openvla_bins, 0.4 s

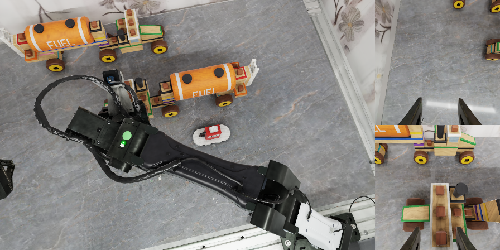R -146 -48 652, -12 -49 86, 98 -19 3, 46. L -373 88 519, -16 -23 96, 95 -30 8, 46. Camera 759, 0 -27 -96

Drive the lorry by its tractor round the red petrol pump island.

128 128 128 128 128 128 127 128 128 128 128 128 128 129
